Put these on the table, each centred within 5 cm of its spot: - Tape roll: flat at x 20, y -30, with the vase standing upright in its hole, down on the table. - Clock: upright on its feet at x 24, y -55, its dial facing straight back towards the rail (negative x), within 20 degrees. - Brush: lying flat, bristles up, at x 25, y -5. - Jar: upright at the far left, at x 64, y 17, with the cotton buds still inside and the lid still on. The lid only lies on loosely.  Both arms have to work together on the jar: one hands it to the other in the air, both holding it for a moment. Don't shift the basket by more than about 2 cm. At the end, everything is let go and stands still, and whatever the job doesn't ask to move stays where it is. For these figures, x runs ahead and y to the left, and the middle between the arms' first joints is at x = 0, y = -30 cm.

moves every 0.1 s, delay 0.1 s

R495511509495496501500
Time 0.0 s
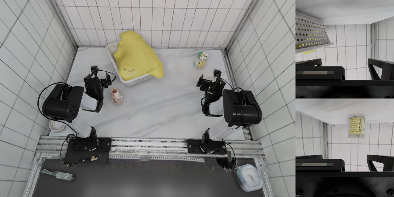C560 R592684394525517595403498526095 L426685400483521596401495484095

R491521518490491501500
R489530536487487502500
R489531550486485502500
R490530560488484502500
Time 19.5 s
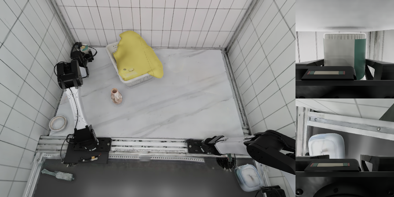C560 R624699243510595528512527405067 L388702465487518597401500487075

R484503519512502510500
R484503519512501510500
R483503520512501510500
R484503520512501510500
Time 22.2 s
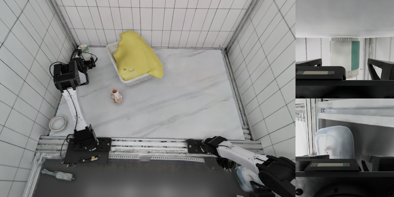C560 R620711251498577564507564423067 L390703448486525596401500485093

R500497503503501499500 L488516403469478486488
R500498503503501499500 L488523396468475484482
R500498502 L490524393469474485488
L493522392471473486482
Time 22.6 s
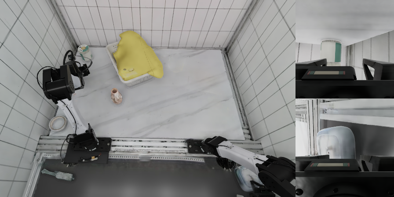C560 R620710251499576565507565424067 L386700422473547584406504467071

L495521390473473486489
L498522388475472487484
L500524386475472487490
L503525385476471487494
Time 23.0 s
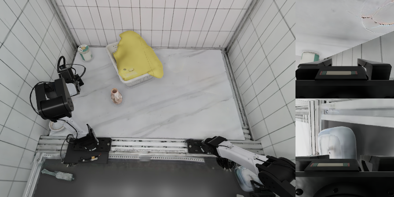C560 R620710252499575566507566425067 L383699395460564565417505444050

L505525385477471488500
L506524387479470489500
L508523390481470490500
L507520406485473492500
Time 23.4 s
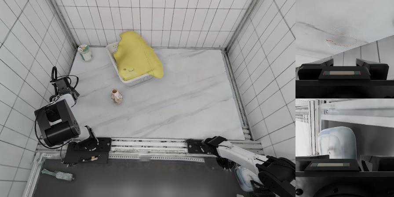C560 R620710252499575566507566425067 L380699367450574545435503424047

L506517420489476494500
L504513444494483496500
L502510462497488498500
L504512474496493498500
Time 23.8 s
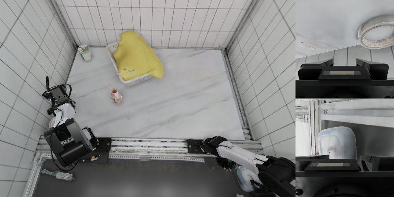C560 R620710252499575566507566425067 L378697351443575533453503412047

L507515479494495497500
L508517481493496496500
L508517481493497496500
L508517481493497496500
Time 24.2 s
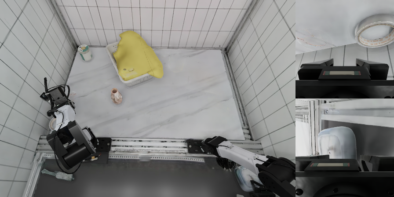C560 R620710252499575566507566425067 L377697350441574533455504411047

L509517482493497496500
L508514484494497497500
L505509489496498498500
L502504494
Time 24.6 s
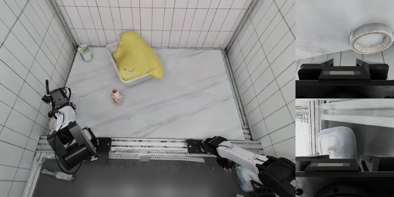C560 R620710252499575566507566425067 L378700346443577528457501410047

L501502497
hold
hold
hold
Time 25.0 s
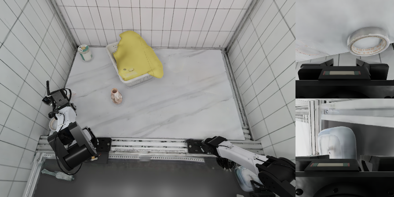C560 R620710252499575566507566425067 L379701345443578527458500409047

hold
R501502503499500499500
R502504506498501499500
R501504510
R502502512
R504502507497500497500
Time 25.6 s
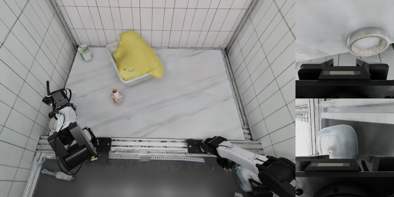C560 R619711254499574567506567426067 L379701345443578527458500409047

R505505503496499497500
R505507502497499498500
R504508503498499498500
R504509503497499498460
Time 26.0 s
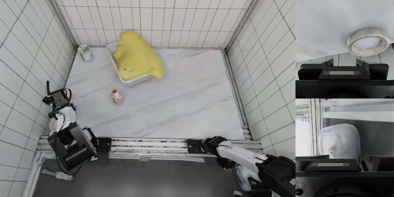C560 R618711255499574568505568427066 L379701345443578527458500409047

R504509503497499498460
R503507502498499499460
R504509497495499498460
R506505494489499496460
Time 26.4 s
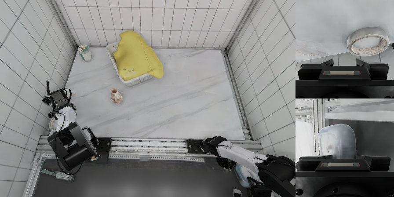C560 R618711257500572570505570428049 L379701345443578527458500409047

R507501492484500494460
R507494492480500492490
R508489490477500491490
R508485490476500491490
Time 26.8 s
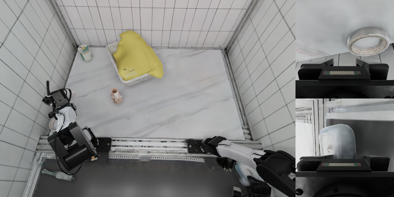C560 R618709258502576565505565424047 L379701345443577527458500409047

R508483490477500491460
R507481491478500492460
R505479494480501492460
R504480498484501494460
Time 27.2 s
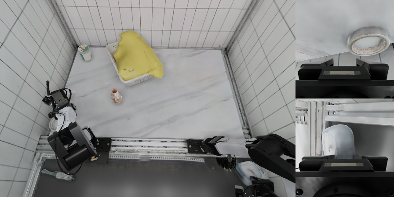C560 R619703257507587549508548413043 L379701345443577527458500409047

R503482501488500495460
R503489501492500496460
R503494501495500497460
R503497500496500498490
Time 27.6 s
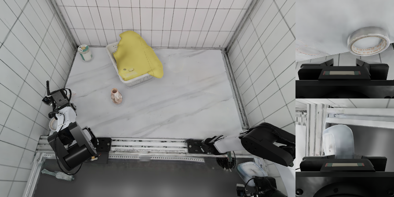C560 R619699257510591541509540409042 L379701345443577527458500409047

R504497499495499497490
R504497498495499497490
R504496499496499497490
R504496498496499497490
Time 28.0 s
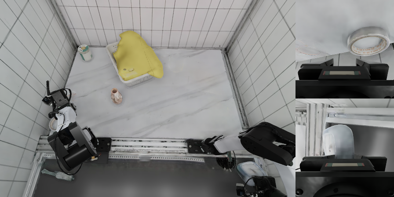C560 R619699257510591540509539408042 L379701345443577527458500409047

R503498499497500498490
R501499499
hold
hold
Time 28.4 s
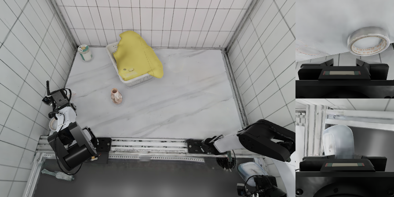C560 R619698257512592537510536407042 L379701345443577527458500409047

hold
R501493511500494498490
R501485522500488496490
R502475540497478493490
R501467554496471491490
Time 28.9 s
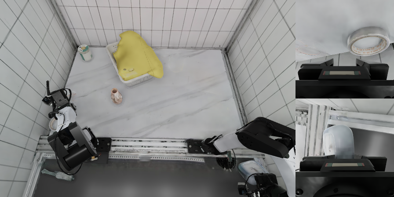C560 R621695260512593535517533407027 L379701345443577527458500409047

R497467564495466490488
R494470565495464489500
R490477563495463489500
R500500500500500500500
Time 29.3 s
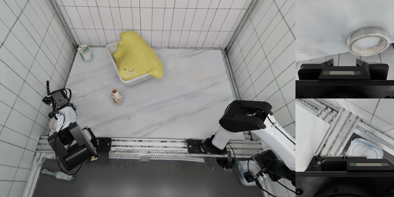C560 R622684280512595530552519417000 L379701345443577527458500409047

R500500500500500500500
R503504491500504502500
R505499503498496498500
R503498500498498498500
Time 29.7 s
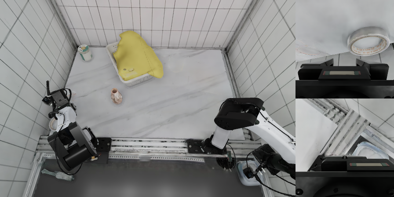C560 R621683283511595530556519419000 L379701345443577527458500409047

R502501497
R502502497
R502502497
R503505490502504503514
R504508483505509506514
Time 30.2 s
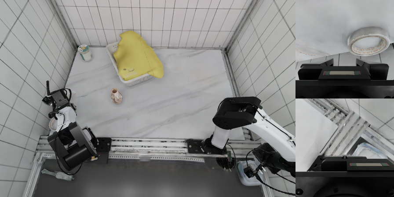C560 R621683283512595530557518420001 L379701345443577527458500409047

R505515469510517511540
R507517458513523514529
R507520451515527516536
R506522451517529517522
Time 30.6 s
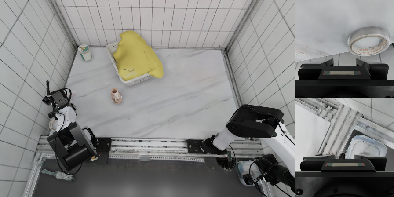C560 R622689273506592538538533414046 L379701345443577527458500409047

R503521456517526515512
R502520462516524513500
R500514474512517509500
R500509483508511506500
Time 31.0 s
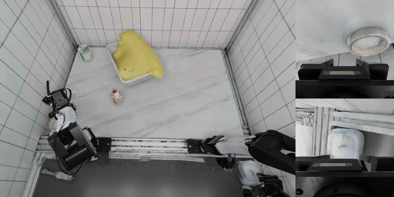C560 R623698256505587550510549413063 L379701345443577527458500409047

R499502494506506503500
R499498500505504502500
R498497503505503502500
R498497504505503502500
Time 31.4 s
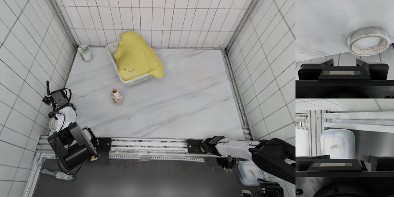C560 R623700252506586551504551414063 L379701345443577527458500409047

R498497504505503502500
R498497504505503502500
R498498503504502502500
R499498502503501501500
R499499502
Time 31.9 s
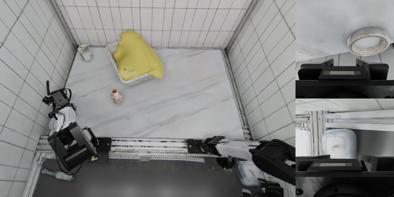C560 R623699253506584554502554416063 L379701345443577527458500409047

hold
hold
hold
hold
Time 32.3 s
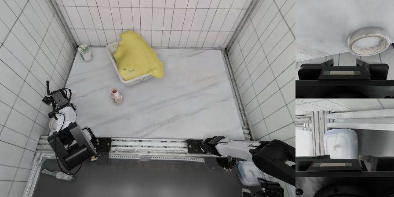C560 R623699253506584555501555416063 L379701345443577527458500409047

R501510501503499500500
R501519503506499500500
R502526505507499499500
R502527505507498498500
R500524507506498499500
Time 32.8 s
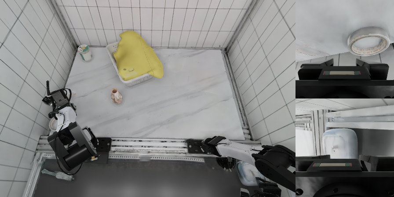C560 R623704255505579561500561420063 L379701345443577527458500409047

R498521508506498500500
R497515507504499500500
R498509504
R499505502
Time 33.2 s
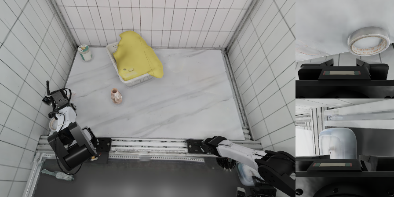C560 R622709257504575566500566425063 L379701345443577527458500409047

R500504501
R500504501
R500504501
R499504502
R499503502
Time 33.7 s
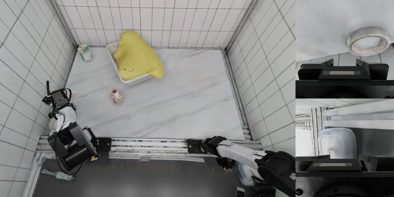C560 R622710257504575566500566425063 L379701345443577527458500409047

hold
hold
hold
hold
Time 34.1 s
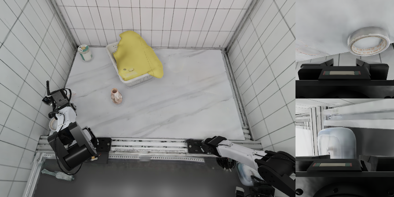C560 R622710257504575565501566424063 L379701345443577527458500409047

R502500503500500499500
R504501506499501498500
R503502510
R503500512
R504500507497500499500
R504504501496499499500
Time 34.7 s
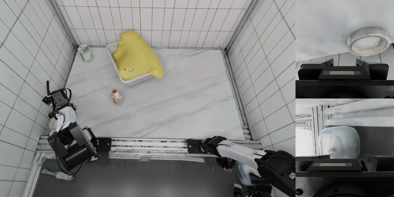C560 R621712261506574567500567426063 L379701345443577527458500409047

R503505500497499500500
R502507501
R502507501498499500460
R502508501498499500460
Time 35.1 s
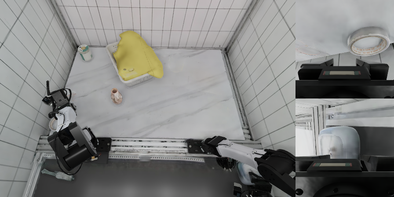C560 R622712261506574567500568426057 L379701345443577527458500409047

R502507500498499500460
R501509497496498501460
R501503495492498500460
R501497494489498499460
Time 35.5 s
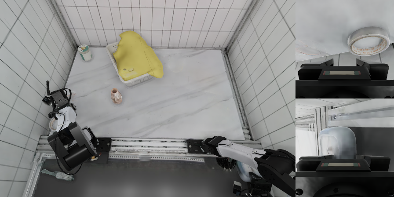C560 R622711263507572569500569428049 L379701345443577527458500409047

R501490493487498497490
R502484491484498496490
R502481490484498496460
R502480490484499496460
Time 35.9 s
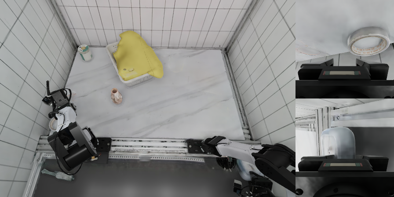C560 R622708263509576564501565424045 L379701345443577527458500409047

R502479492485500496460
R501478494486500496460
R501477496488500497460
R502478497490500497460
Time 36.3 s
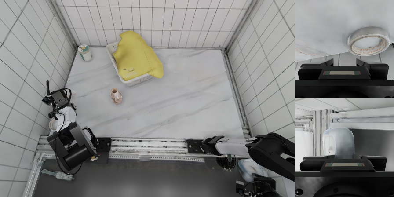C560 R622702260513584553504553415042 L379701345443577527458500409047

R501484499493500498490
R501489500496500499490
R500492501
R500493501
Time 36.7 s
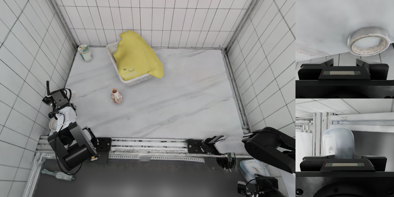C560 R622699259515586549505549413042 L379701345443577527458500409047

R500493501
R500493501
R500494501
R500495501
R499497501
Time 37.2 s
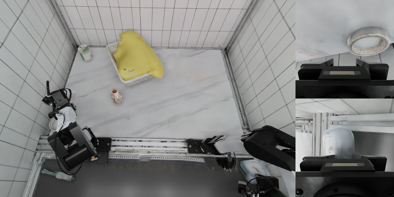C560 R622698259515587547505547412042 L379701345443577527458500409047

R499498501
hold
hold
hold
